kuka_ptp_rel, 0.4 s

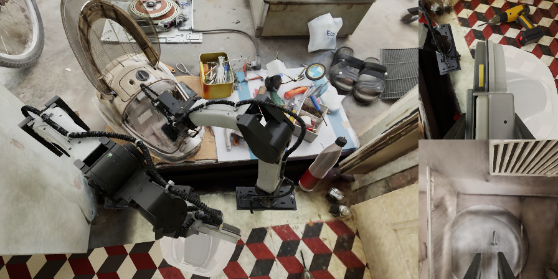R joints 56 103 68 -31 3 9, 233 108 64, 26 30 -92, 74 -68 -1, 17. L joints -125 61 76 -70 -11 -16, -119 5 279, -17 -57 -80, -96 27 1, 42. Camera -196 -11 842, 46 -2 -89, 1 -100 2

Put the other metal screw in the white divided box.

R: PTP_REL {A1 -0.06, A2 -0.08, A3 -0.39, A4 0.71, A5 0.18, A6 -0.20}
R: GRIP(16.3)
L: GRIP(23.4)
